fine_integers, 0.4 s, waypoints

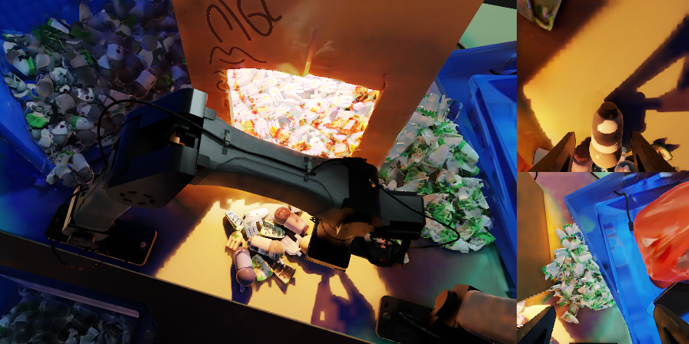R 278 -352 323, 48 1 -88, 1 -100 -1, 92. L 88 -99 40, 1 -1 -100, -100 4 -1, 52. Camera -113 -30 717, 41 12 -90, 27 -96 0
27842,-35185,32273,-30321,-84,-7775,9220,8777,-9950,3952,21680,-22677,187,5218

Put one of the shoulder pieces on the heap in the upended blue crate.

27844,-35183,32281,-30320,-83,-7780,9220,8530,-8821,2312,21806,-22809,-318,5160
